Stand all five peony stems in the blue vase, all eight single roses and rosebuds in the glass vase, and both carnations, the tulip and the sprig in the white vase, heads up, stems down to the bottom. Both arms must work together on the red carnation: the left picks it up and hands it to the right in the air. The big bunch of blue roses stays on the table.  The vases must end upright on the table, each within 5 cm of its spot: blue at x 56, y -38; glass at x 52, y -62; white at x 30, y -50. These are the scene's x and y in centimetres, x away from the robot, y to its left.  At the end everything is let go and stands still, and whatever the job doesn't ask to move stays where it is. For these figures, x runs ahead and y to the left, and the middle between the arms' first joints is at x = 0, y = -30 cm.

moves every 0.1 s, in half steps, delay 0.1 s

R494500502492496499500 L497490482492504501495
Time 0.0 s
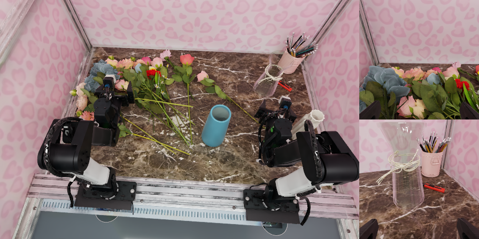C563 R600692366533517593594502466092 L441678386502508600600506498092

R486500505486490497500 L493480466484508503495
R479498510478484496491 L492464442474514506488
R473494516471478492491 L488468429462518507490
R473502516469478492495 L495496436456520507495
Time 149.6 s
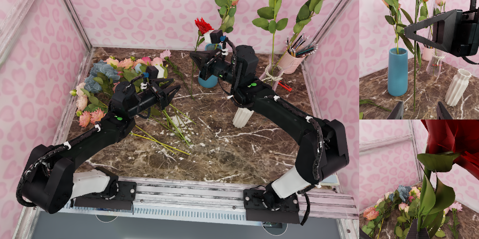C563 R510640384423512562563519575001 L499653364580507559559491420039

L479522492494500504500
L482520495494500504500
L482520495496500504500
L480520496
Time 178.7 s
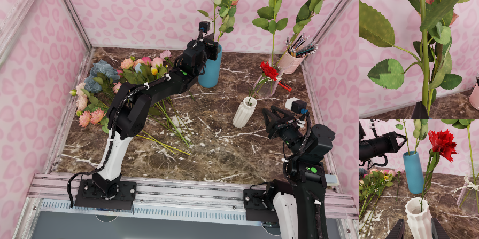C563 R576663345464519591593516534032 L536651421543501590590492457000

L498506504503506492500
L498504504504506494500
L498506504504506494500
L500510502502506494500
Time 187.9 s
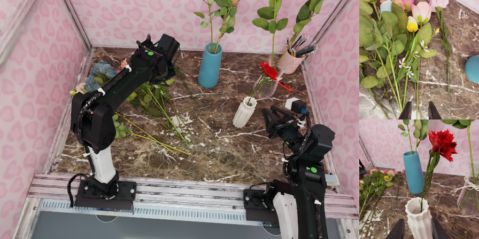C563 R576663345464519591593516534032 L483676390497589546593486533020

L433570459442472505500
L439584465444474504500
L451574468454478504500
L470568478468484502500
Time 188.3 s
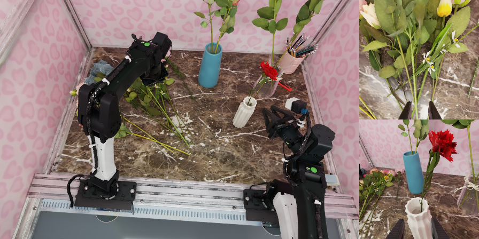C563 R576663345464519591593516534032 L474688388491598520588498547020

L485552487480490502500
L492546497488492501500
L490546499490492501500
L490544501492492501500
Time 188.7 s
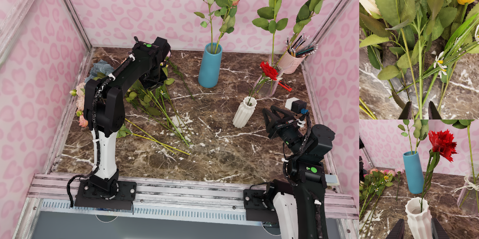C563 R576663345464519591593516534032 L474695388490599514587502549020

L488534497494494500500
L486532495492494501500
L483534493492494503500
L483536493492494503500
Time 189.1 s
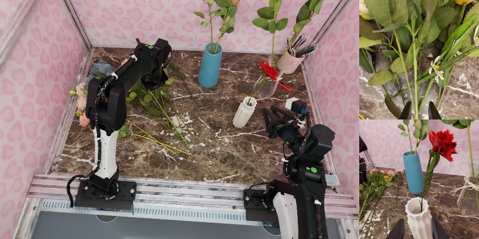C563 R576663345464519591593516534032 L475697390491599515587500549020

L483538493490494503500
L483538491490494503500
L483536491490494503500
L481528489492494503500
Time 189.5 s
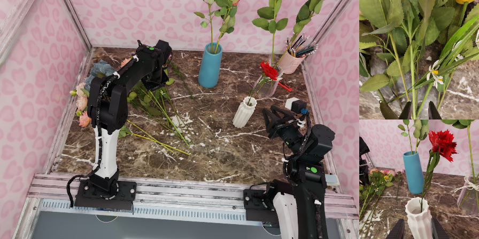C563 R576663345464519591593516534032 L475700391492599515587500549020

L481522485492494503500
L479520484490494505500
L479518484490494505500
L479518484490494505500
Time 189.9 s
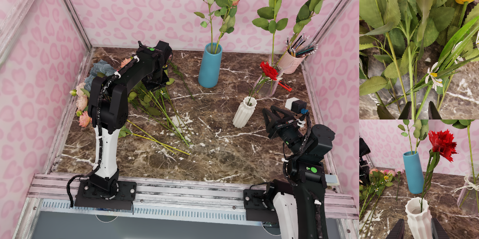C563 R576663345464519591593516534032 L475701391492599515587500549020

L481516485492494503500
L487514487494496502500
L493506492
L500500496
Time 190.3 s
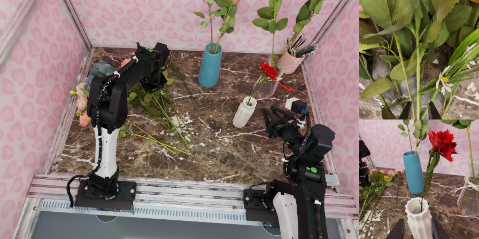C563 R576663345464519591593516534032 L473703390490599512586502551020

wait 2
L498510500
L496522504
L494536506
L495540512
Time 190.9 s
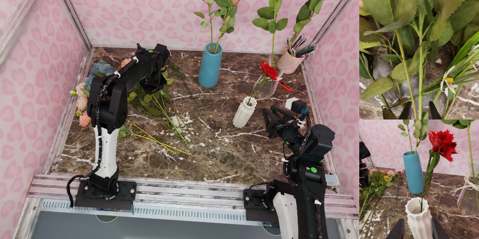C563 R576663345464519591593516534032 L472705389490599511586503551020

L495538516
L497526516
L499520516506502500500
L501518514506502500500
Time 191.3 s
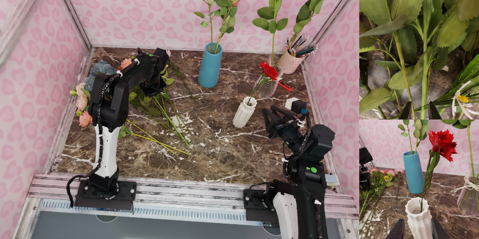C563 R576663345464519591593516534032 L471710390489599510585504552020

L501520514
L499522512
L499522512
L497520512
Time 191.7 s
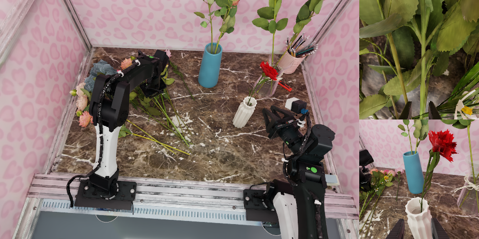C563 R576663345464519591593516534032 L471713390490599510585504552020

L497514512
L497508512
L499504510
L499504508
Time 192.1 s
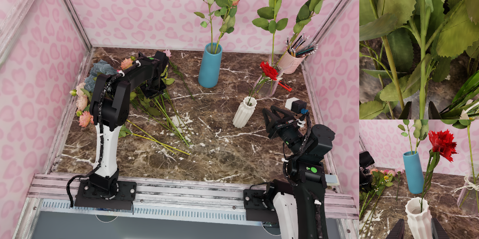C563 R576663345464519591593516534032 L471714391490599511585503552020

L499504508
L499504508
L498502506
L498502504
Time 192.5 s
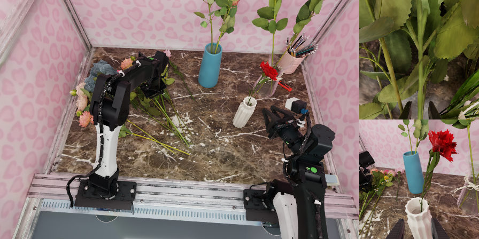C563 R576663345464519591593516534032 L471715391490599512585503552020

hold
hold
L498500500500500500480
L498500500500500500480
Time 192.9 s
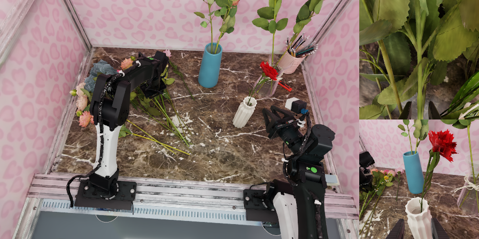C563 R576663345464519591593516534032 L471715391490599512586503551006

L498500500500500500494
hold
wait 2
L500486498502502502500
L498472496506504504500
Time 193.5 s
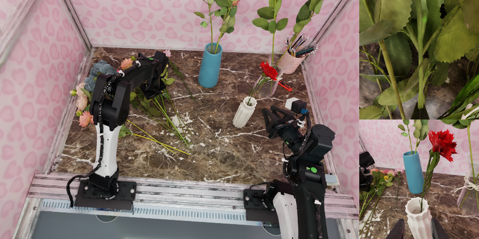C563 R576663345464519591593516534032 L471715391490599512586503551000

L498448494513506507500
L498422494519508511500
L500386498529514512500
L502362502535518513500
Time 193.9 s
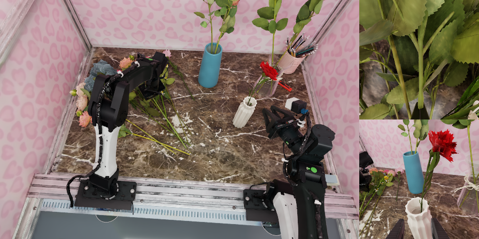C563 R576663345464519591593516534032 L469713391486598514586505550000

L508346503541526513500
L508342505541530515500
L505344508541532517500
L503346508541532517500
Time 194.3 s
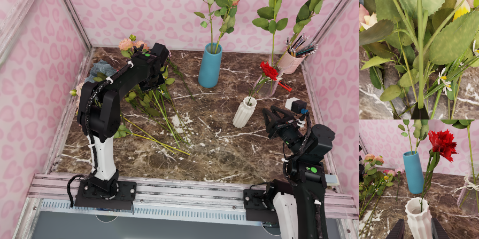C563 R576663345464519591593516534032 L470693391483593532592503540000

L505350510539530515500
L507350511541530513500
L511368513537524509500
L511384513533520507500
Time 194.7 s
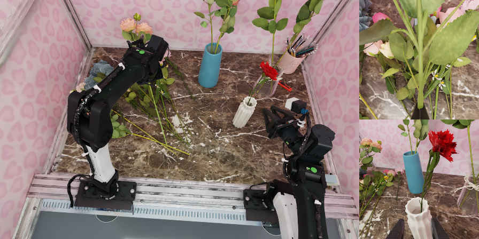C563 R576663345464519591593516534032 L469677392482586547596506527000

L513408513526514502500
L513428509522508498500
L515438507520506496500
L515440507520504494500
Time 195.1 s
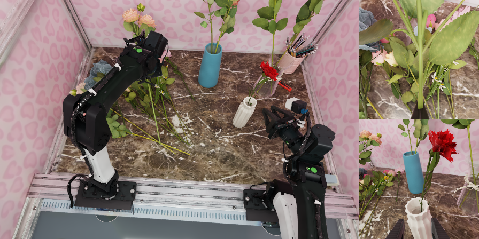C563 R576663345464519591593516534032 L469672393481583552597509522000

L515440507519504492500
L515440507519504492500
L515444507517502493500
L511458507514500495500
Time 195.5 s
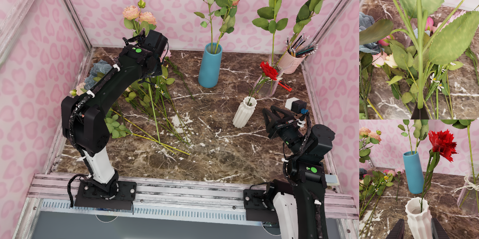C563 R576663345464519591593516534032 L470668393482581555598507520000

L504482506508500497500
L500504502
L498512500
L498514498
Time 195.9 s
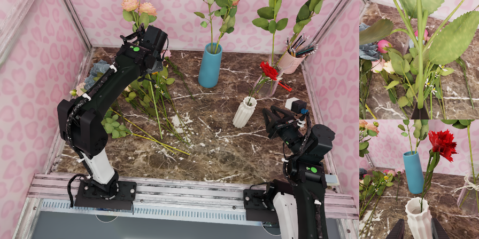C563 R576663345464519591593516534032 L471663394484578561598504520000

L498514496
L498514496
L498510496
L500504498
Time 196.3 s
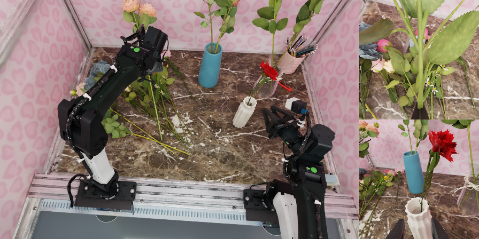C563 R576663345464519591593516534032 L471664394484578560598504520000

L500502500
hold
L510484503506504498500
L520466504514510495500
L539434509525518492500
L553406512537524489500
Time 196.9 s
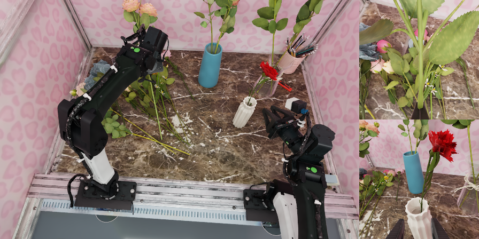C563 R576663345464519591593516534032 L472662394486577563598503518000

L564386517545530486500
L568382519549530486500
L568384521549532486500
L572386522547534486500
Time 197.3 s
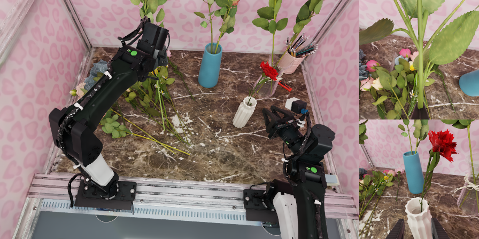C563 R576663345464519591593516534032 L481646396499561579600495505000

L574384522549534486500
L576380520549536486500
L578372518553536484500
L575364516553536484500
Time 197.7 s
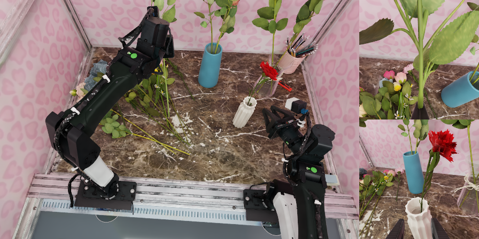C563 R576663345464519591593516534032 L490633399514544589599491489000

L575356514555538484500
L577350510557538482500
L579346512559538481500
L583352512559540481500
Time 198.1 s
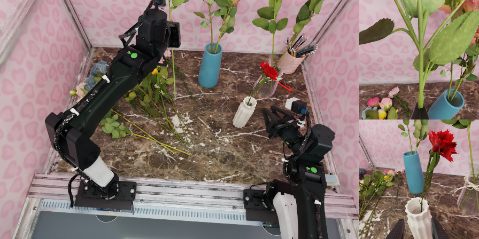C563 R576663345464519591593516534032 L497618401526524593596489476000

L587362513557540486500
L587372513555540488500
L591376513553540488500
L591376511553540488500
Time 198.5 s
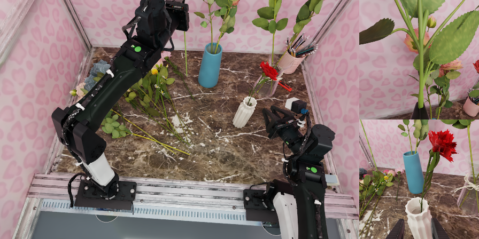C563 R576663345464519591593516534032 L507600404541499591591491459000

L596396517547534490500
L596420521540530493500
L577454512526524498500
L574486518516518501500
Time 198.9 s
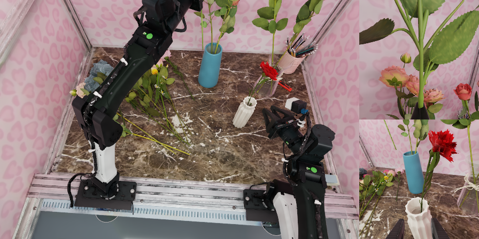C563 R576663345464519591593516534032 L519585409551478583584495447000

L572500526508512503500
L566520525506510502500
L558554522500508506500
L542584519495508508500
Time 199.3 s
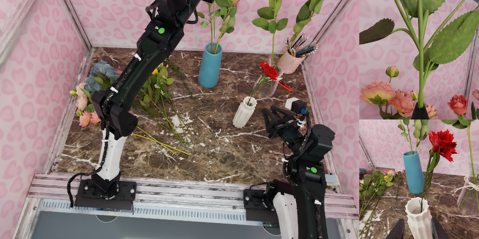C563 R576663345464519591593516534032 L528584413554473579582497443000

L527580516498506504500
L517564509502506500500
L508538497508506495500
L499514490511506489500
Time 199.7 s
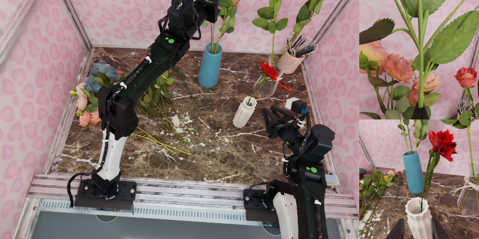C563 R576663345464519591593516534032 L533605419556484581582497443000

L495508488511506487500
L495486484513506487500
L497496488511506487500
L499508490507506489500
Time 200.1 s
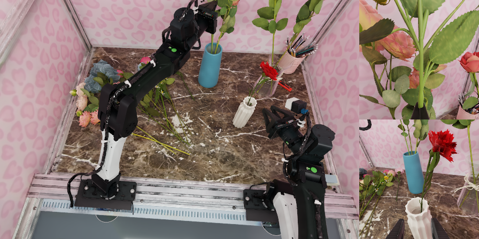C563 R576663345464519591593516534032 L533616419556485582582496443000

L499508492507506489500
L502522496503506492500
L504528498503506490500
L506528500503506492500
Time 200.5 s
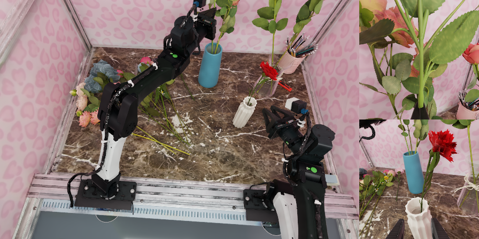C563 R576663345464519591593516534032 L533624420556486582582495443000

L508544503501508492500
L509548507499506492500
L511558509498508494500
L513564513496508496500
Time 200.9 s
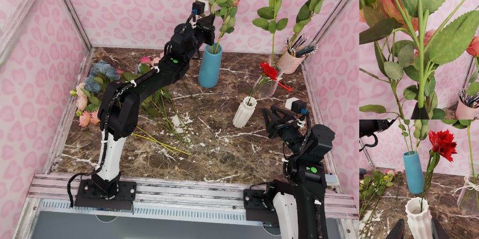C563 R576663345464519591593516534032 L533628420556485582582493443000

L513566515496506496500
L513562513496506498500
L513554511498506498500
L511546511498506498500
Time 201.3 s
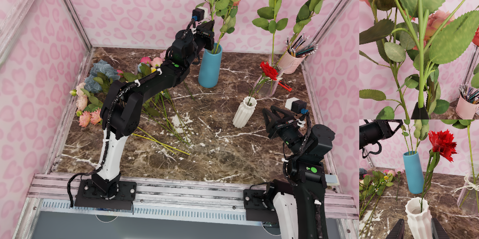C563 R576663345464519591593516534032 L534636421556487582582491443000

L511536509500506498500
L509536509498506498500
L509538509498506498500
L509542509498506498500
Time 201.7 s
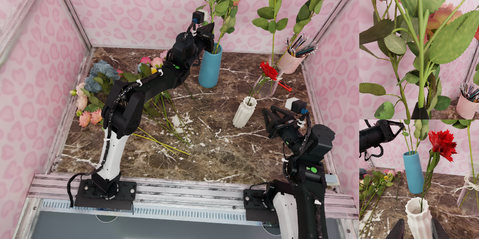C563 R576663345464519591593516534032 L534638421556487582581491443000

L509546511496506498500
L509542509496506498500
L509534509498506498500
L507528508500506498500
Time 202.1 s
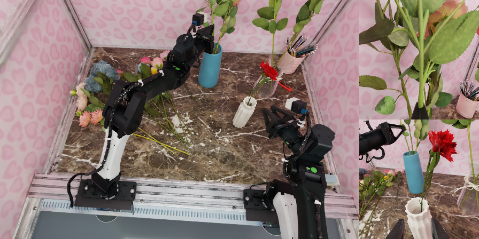C563 R576663345464519591593516534032 L534641421556488582581490443000

L509526507500506500500
L507526508498506500500
L507526508498506500500
L506522506498506500500
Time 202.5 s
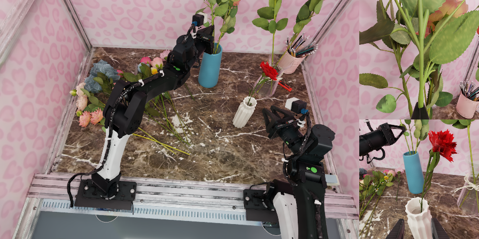C563 R576663345464519591593516534032 L535642422557488582581489442000

L504514504
L504506500
L504506500
L504506500
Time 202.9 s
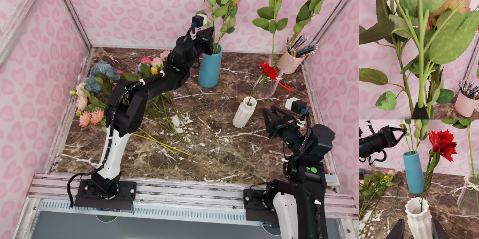C563 R576663345464519591593516534032 L535643422558487581580489441000

L502506500
L502506500
L502506500
L502506500
L502504500
L502504502
L502504500
L502504500
L502504500
L502504500
L502504500
L502504500
L502504500
L500504502
hold
L500504502500500500532
L502504500500500500532
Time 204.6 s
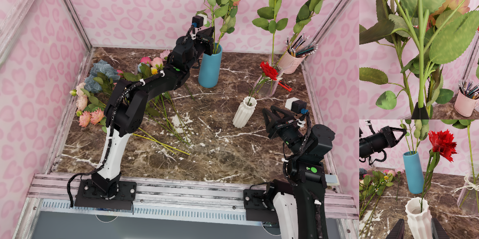C563 R576663345464519591593516534032 L535643422558487580580489441005

L500500500500500500521
L498484498
L496474496506500496500
L498474494506500496500
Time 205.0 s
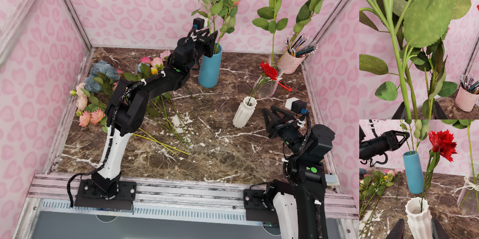C563 R576663345464519591593516534032 L535647423558491581580489441032

L487470483506500496500
L478468472506500496500
L462464451506500496500
L451446434508500493500
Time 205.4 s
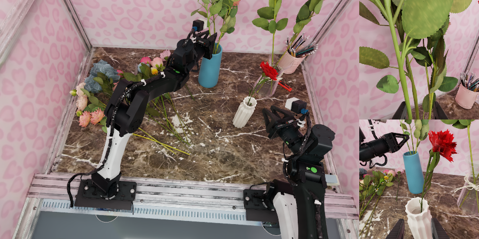C563 R576663345464519591593516534032 L534650422559493581580489441032

L444426428511500491500
L447418434515500489500
L456428445513500491500
L463446457511500493500
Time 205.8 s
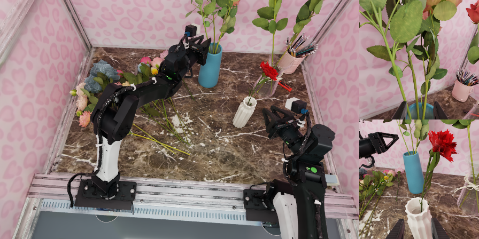C563 R576663345464519591593516534032 L527645411559492580580489441032

L467460464508498495500
L469466468508498495500
L470464472508498495500
L472462474508498493500
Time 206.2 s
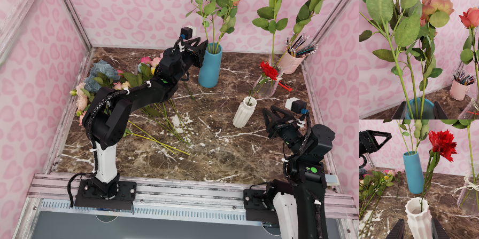C563 R576663345464519591593516534032 L524644407559492580580489440032

L476460480508498493500
L477462482508498493500
L477464482508498495500
L474466478508498495500
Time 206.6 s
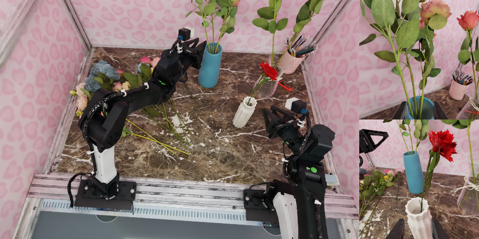C563 R576663345464519591593516534032 L523643405559492580580489440032

L474464480508498495500
L479464486508498495500
L481466489508498495500
L483470491508498495500
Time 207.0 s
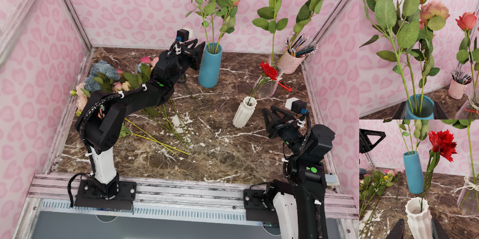C563 R576663345464519591593516534032 L522643404559492580579489440032

L483470491508498495500
L483470491508498495500
L485472493506498496500
L490478497
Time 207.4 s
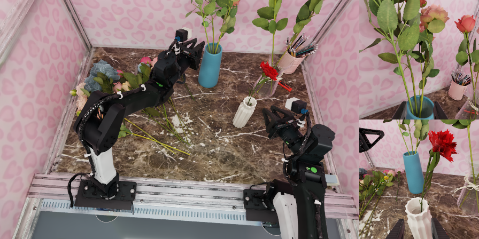C563 R576663345464519591593516534032 L521641403559490580580489440032

L496492498
hold
L500508502
L500508502
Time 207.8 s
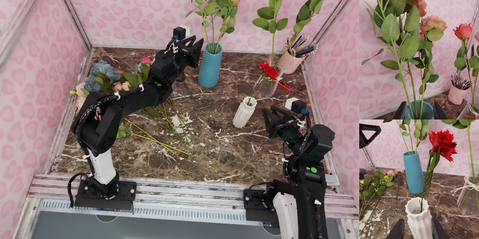C563 R576663345464519591593516534032 L520638402558487580580489440032

L500506502
L500506502
L500506502
L500506502
L500506502
L500506502
L500506502
L500506502
L500506502
L500506502
L500506502
L500506502
L502506502
L502504502
R474506506496496496500 L479508486494500504500
R447512512493492492500 L458510471489498509500
R427518518489490489500 L436508455485498513500
R430518524487496485500 L427486443487498511500
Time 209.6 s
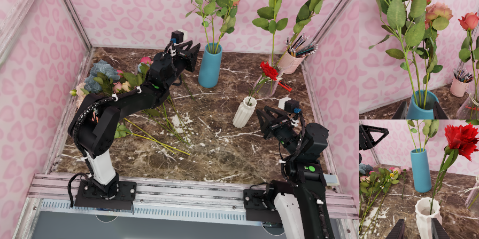C563 R569665345457521588590516540032 L516643401557495582581489443032

R438510529489502483500 L429480439487500511500
R462500527495506486500 L450490454489500511500
R464500529495508486500 L452508456485502513500
R456500529495506486500 L450522454481502518500
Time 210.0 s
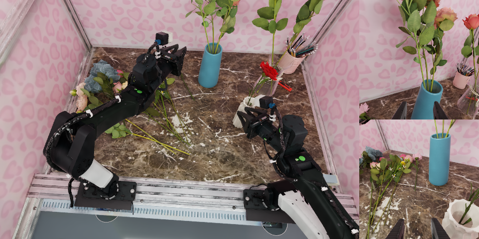C563 R556670346452533582588513546032 L504639393555501584583489446032

R432496529495500486500 L438526445477502520500
R450490528499502490500 L450510454485502515500
R452490530499504490500 L452508452485502515500
R446490528497502492500 L450520450481502518500
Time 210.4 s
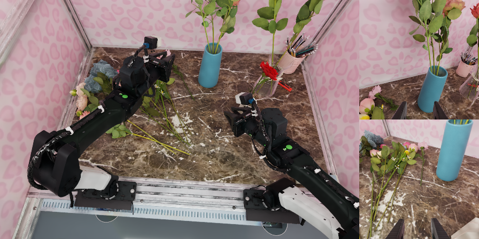C563 R545675349453544576587508549032 L493640385553513584585490448032

R426488532497498490500 L438528445477502520500
R442488527498498494500 L450520452483502515500
R444492526498500494500 L452520450483504515500
R438494527496498494500 L450526448479504518500
